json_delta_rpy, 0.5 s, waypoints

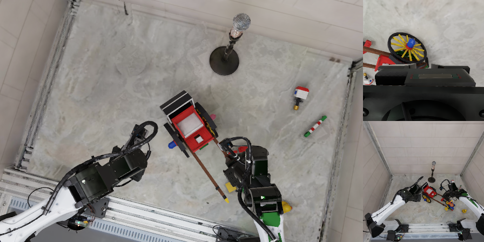R 281 -166 155, 32 37 -87, -75 66 0, 10. L 223 110 233, 39 -23 -89, 20 97 -16, 23. Camera 236 -15 1139, 13 3 -99, 24 -97 0

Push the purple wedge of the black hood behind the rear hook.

{"right": {"position": {"x": -38.4, "y": 29.4, "z": 0.1}, "rotation": {"roll": -0.1, "pitch": 0.4, "yaw": -23.1}, "grip": 0.00}, "left": {"position": {"x": -1.1, "y": -11.2, "z": -17.0}, "rotation": {"roll": -10.0, "pitch": -3.6, "yaw": -3.2}}}
